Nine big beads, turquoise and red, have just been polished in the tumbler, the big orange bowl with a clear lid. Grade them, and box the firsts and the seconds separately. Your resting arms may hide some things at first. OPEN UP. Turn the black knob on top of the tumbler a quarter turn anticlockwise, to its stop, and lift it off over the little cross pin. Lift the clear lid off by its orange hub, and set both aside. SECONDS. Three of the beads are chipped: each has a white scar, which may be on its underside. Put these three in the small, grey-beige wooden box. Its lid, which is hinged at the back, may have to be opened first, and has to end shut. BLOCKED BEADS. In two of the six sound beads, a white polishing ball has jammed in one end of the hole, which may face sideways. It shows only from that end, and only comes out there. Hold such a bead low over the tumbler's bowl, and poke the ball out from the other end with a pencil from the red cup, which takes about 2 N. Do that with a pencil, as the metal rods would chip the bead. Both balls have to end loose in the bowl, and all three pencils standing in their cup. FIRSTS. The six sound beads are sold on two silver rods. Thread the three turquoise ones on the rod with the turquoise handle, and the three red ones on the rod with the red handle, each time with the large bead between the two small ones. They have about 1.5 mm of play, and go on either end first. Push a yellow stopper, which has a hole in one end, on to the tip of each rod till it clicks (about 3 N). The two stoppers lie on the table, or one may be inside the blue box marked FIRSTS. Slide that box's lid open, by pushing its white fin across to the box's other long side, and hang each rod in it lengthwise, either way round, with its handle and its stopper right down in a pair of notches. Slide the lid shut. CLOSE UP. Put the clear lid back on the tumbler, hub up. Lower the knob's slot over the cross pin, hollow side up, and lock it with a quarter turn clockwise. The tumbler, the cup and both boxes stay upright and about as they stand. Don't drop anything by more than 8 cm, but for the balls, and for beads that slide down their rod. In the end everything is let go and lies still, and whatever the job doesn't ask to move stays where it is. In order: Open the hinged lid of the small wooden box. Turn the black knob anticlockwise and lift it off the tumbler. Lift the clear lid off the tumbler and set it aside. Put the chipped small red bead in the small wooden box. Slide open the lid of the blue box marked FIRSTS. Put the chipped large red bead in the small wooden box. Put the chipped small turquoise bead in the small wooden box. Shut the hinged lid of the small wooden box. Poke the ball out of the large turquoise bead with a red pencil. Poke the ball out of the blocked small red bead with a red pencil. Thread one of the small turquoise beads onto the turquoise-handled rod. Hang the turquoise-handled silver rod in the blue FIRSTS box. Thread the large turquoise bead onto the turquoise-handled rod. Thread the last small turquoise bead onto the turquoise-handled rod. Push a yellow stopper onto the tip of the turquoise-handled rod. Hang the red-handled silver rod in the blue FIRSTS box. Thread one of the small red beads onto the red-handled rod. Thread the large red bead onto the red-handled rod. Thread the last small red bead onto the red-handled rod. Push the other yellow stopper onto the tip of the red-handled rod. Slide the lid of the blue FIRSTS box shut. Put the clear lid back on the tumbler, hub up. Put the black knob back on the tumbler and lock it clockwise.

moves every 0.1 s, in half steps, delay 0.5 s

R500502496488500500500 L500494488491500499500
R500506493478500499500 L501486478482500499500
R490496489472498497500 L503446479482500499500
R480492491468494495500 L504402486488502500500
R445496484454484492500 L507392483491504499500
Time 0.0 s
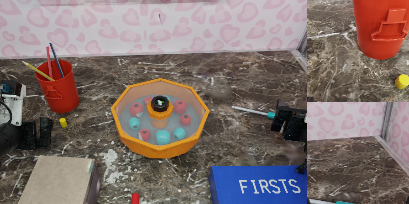C544 R587607361518513597598497482097 L424622359501551586600504496096

R419502476441474486500 L512408472488506500500
R391494469435466485461 L520448438477510500500
R382492463429462482461 L526470416467514501500
R375494459428460481479 L539470386462520501460
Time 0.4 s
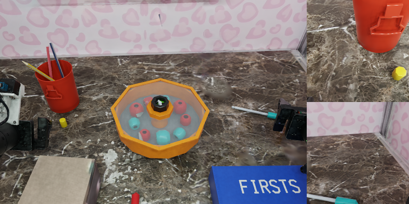C544 R586605359517519597598496483097 L425618357502555583600504495096

R377492456428460481500 L545460369460524502460
R378490454428460481500 L549452357461526503462
R379490450428460481500 L546452351460526502482
R381484446428458481500 L544456350459524504490
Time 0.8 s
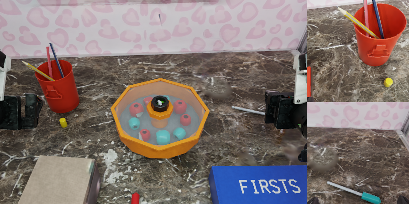C544 R570597359502535594600490502069 L425601354502556583600504495096

R381480442427458483500 L538458348459520504500
R383474446429458482500 L536458347459518504500
R385470447431458483500 L529456348459514506500
R402472457445464487500 L522454355462510506500
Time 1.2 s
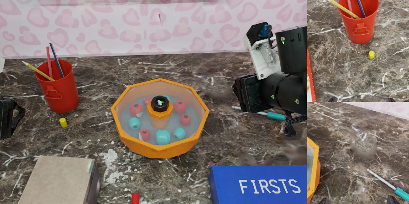C544 R547589357485561578595486529059 L431591337509566575599504485045

R420476467459472490500 L518450362465508508500
R458488473474482494500 L518454390476510505500
R482492483488490497500 L521458417485514503500
R500498484492496498500 L503480451489504503500
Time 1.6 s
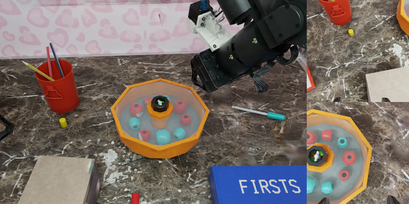C544 R524581356475582552584492553059 L438580318517575564596502472040

R503496488 L492496474491496504500
R502494489 L486504487493492505500
R501494491 L486502492495492504500
R500494493 L490500494498494503500
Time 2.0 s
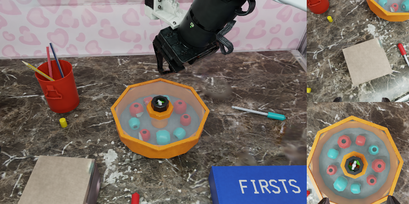C544 R509577355471589535576499565059 L446568301525580555591500459040

R500494493 L491498495
R499494495 L493496496
L495496497
hold
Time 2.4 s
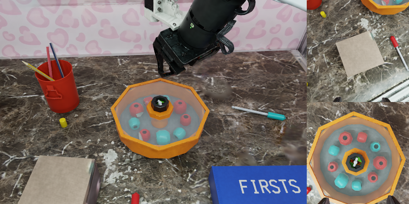C544 R510577354472590534576500565059 L447567297526582551590499457040

hold
hold
hold
hold
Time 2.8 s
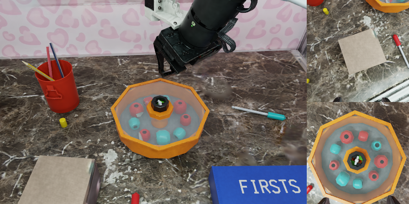C544 R510576354471590533576500565059 L446567296523583551591500459040

hold
R500508512502526501500 L496514511511498513516
R500516523502550504500 L490528522522498529516
R499530525502574504500 L497558521529508545509
R500546528501588503500 L500576521534512552500
R504560525498594499500 L507584520538518554500
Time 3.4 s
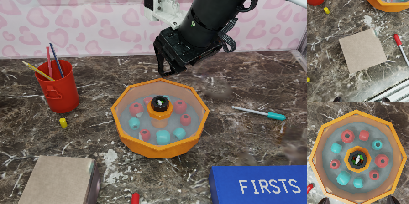C544 R510576353471590532576501566059 L445567296523583551591500459040

R507566523497596498500 L509584519539520553500
R510564522499596497500 L513584517540522551500
R512552519502596497500 L519584516540524551500
R511544516504592498500 L521588515539526553500
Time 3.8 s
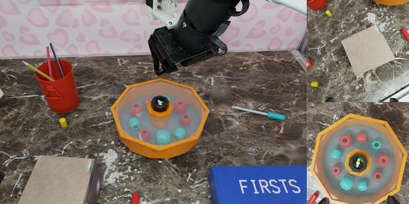C544 R508577354476590537586502551059 L447574296516582555585517451055

R512542514503590495500 L524590514537526552500
R512540514501578494500 L523590511537528552500
R511536516502564492500 L523590509536530549500
R516524509502540492500 L510580506530528548500
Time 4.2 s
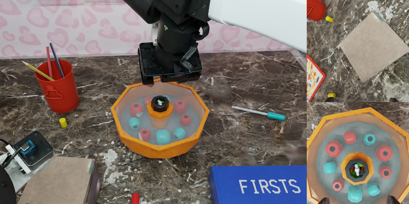C544 R505588356493592540599502512059 L450590296504577564564547440055

R518510506503522490500 L500568504524524546500
R521500503505512491500 L497536505518514529500
R518498506505508491500 L496514507512508514500
R519502504505506491500 L493500508510504503500
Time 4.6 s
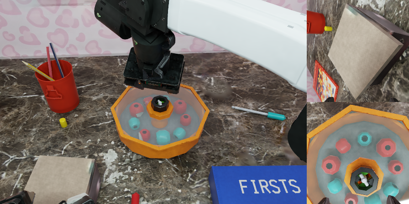C544 R501594358507592539597504475059 L454606296493566575534572439055

R519502504503506490500 L489498507509502505500
R519504504503506490500 L484498507508502507500
R519502504503506490500 L483498506508502507500
R516504505503504490500 L485498505506502506500
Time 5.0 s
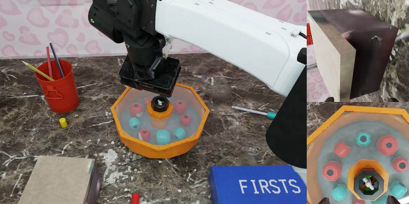C544 R501596359510592538594504465059 L455617295488557581509582443055

R512504503502504492500 L489496503
R508504502 L495496501
R504506500 L496498500
R500504500 L496500500
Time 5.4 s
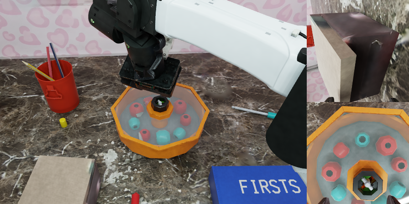C544 R501596359511592538593504465059 L456617296489556582509583445055

hold
hold
hold
hold
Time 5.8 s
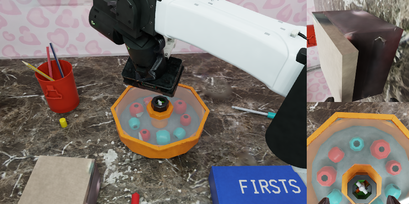C544 R503596360515591539593501463059 L455617296489554584508584447055

hold
hold
hold
hold
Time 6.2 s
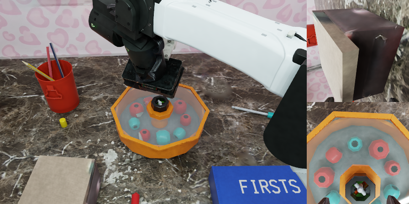C544 R503597360516591539593500463059 L454617296489553584507585447055

R500516500 L505500512499504502500
R502532501 L508500526500508504500
R503532499 L509500536501508503500
R503512499 L513496540502508501500
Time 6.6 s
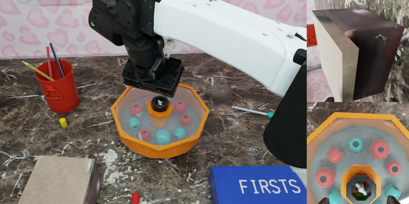C544 R503596360515591539593500463059 L454617296489553584507585447055

R498486503505498507500 L517496538500508500500
R499480502505498507500 L518494536501508498500
R503482499504498505500 L515494537502506497500
R504480498504500505500 L511494537502504497500
R503478499 L507494523
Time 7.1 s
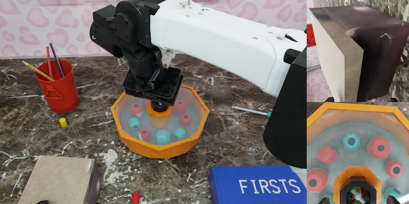C544 R504603359518591537593497463059 L453617300488554583505584446055

R502480501 L507496511499502497500
R502488501 L510488503
L508478502498502499500
R502504501 L510466503
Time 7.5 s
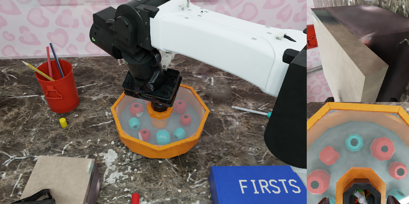C544 R503603360517591538593498463059 L452617305487554583505584446055

R502504501 L515454506
R502504501 L518446508499504495500
R500504500 L519446511499504495500
R500504500 L520446514496506495500
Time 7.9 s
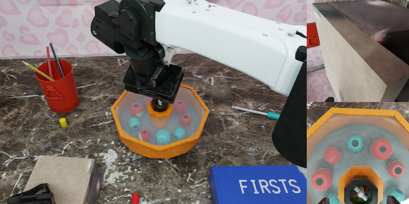C544 R503600360515591540593501463059 L450617307486554583503584446055

R500504500 L522444518494506494500
R500504500 L525446521491508492500
R500504500 L530446524487508490500
R500504500 L531450530482510487500
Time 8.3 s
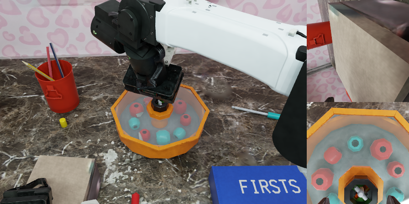C544 R503600360515591540593501463059 L450612307486554583502584446055

R500504500 L534450534478512487500
R501504498 L532452540476512486500
L536454542475512483500
L535458546475512483500
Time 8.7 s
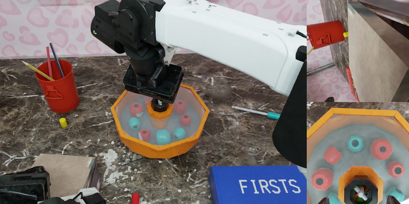C544 R503600360515591540593501463059 L451604310485557581501582442055

R500504500 L536462549477512484500
R500504500 L537466552477514484500
L536466553478512482500
L535468555481512482500
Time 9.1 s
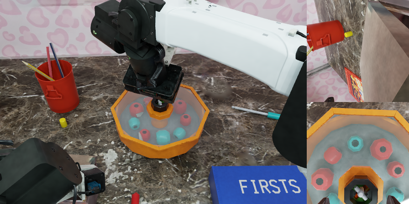C544 R503600360515591540593501463059 L450599314486565574505576435055

L536472558481512482500
L533478559481512482500
L532482560481510482500
L531488562481510482500
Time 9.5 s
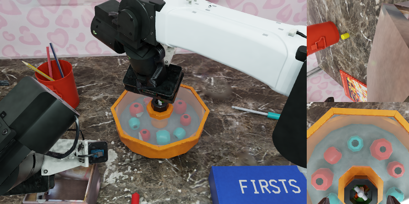C544 R503600360515591540593501463059 L451596321485576563507565424055

L528492563482508483500
L527492557486506485500
L524492551488506486500
L527468525495508488500
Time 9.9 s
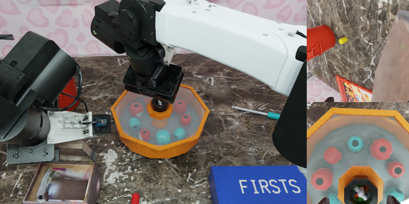C544 R503600360515591540593501463059 L452594329487584552509553416055

L528448507501508487500
L525448501505508487500
R500512500 L524448495507506488500
R500518500 L523450493507506488500
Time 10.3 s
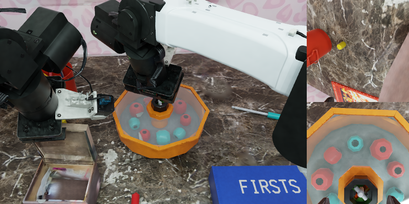C544 R503600360515591540593501463059 L452596336488590541512542410055

R500522500 L523444493508504486500
R499516502 L521444496511504485500
R495508504 L519452499510502487500
R495506504 L520464502508504486500
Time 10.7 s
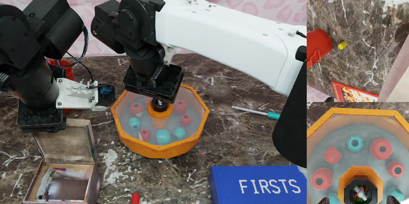C544 R503600359515591539593501463059 L452592337488592538511539409055

R495506504504500505500 L519470507508502486500
R495506504504500505500 L519474511508502486500
R495504504504500505500 L519472511510502487500
R494498506506500506500 L520472514510504487500
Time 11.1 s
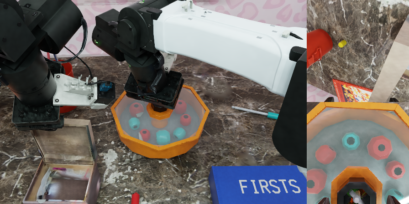C544 R504604359517591538593498463059 L453588335489592538511539408055

R495496504504500505500 L520472514510504487500
R496494502504500505500 L518476513510504487500
R497494501 L516484509508502491500
R497496501 L510492506506502494500
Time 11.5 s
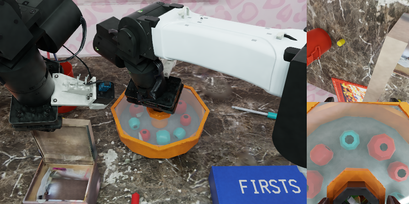C544 R504608359518591537593497463059 L453587334488592537511538408055

R500496500 L506496506
R499494502 L504500505
R499496502
R499494502
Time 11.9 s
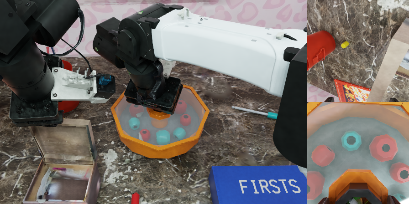C544 R504608359517591538593498463059 L454585335492591540512540409055

R500496500
R500496500
R500496500
R500496500
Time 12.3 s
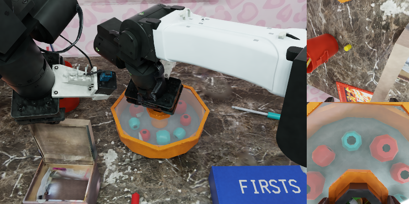C544 R504608359516591539593499463059 L456584336494591541512542410055

R500496500
R500496500
R500496500
R500496500
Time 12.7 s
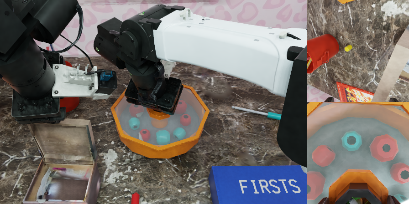C544 R504608359516591539593499463059 L456584336494591542512542410055

R500496500
R500496500
R500496500
R500496500
R500496500
hold
hold
R500496500
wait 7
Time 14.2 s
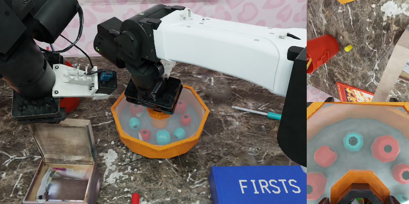C544 R504608359516591539593500463059 L456584336494591542512542410055

R496500502500496500468
R493500505499492502468
R488498509501474503483
R481498512502456504489
R479498508502436504489
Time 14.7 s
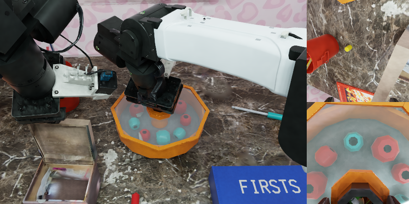C544 R504607359515591539593500463059 L456584336494591542512542410055

R476496509502424504489
R477498507501418503490
R478498506501416503490
R477498503501414503490
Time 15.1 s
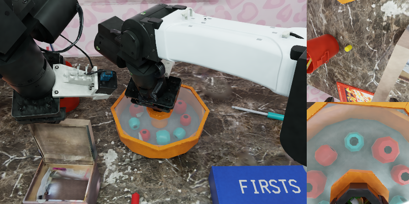C544 R504607359514590540595499468039 L456584336494591542512542410055

R479498500501414503490
R479500497501414503490
R481500493499412502490
R482502492499412502490
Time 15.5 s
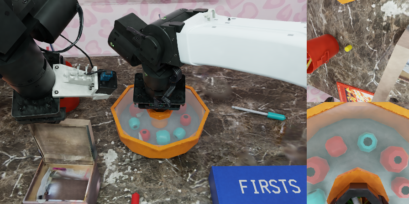C544 R504607359501591542600499500039 L456584336494591542512542410055

R484502491499412502490
R488502488499416502490
R489504487499418502490
R492504486499426502490
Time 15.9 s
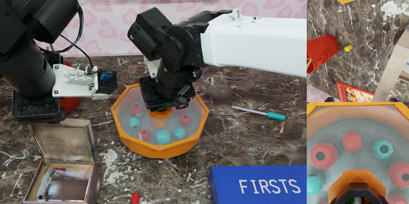C544 R504607359485591539593499537039 L456584336494591542512542410055

R494504487497432501490
R496504491497442501490
R495502497496450502490
R495502501495470501490
